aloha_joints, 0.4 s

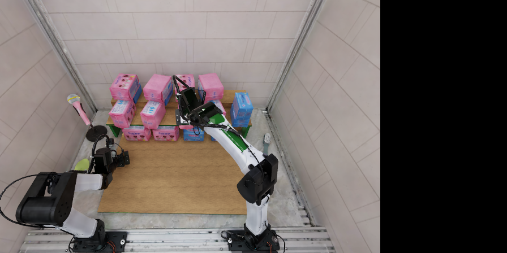R joints 35 110 116 -55 21 22, 441 -68 276, 70 5 -71, -8 100 -1, 93. L joints 0 90 25 34 -7 -2, 385 319 55, 85 10 -52, -10 99 3, 93. Camera -105 -59 860, 64 0 -77, -1 -100 -1
[-0.008, 1.575, 0.429, 0.590, -0.114, -0.037, 1.00, 0.615, 1.920, 2.022, -0.967, 0.368, 0.386, 1.00]

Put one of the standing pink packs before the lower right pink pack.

[-0.008, 1.575, 0.429, 0.590, -0.114, -0.037, 1.00, 0.622, 1.956, 2.055, -0.980, 0.368, 0.401, 1.00]
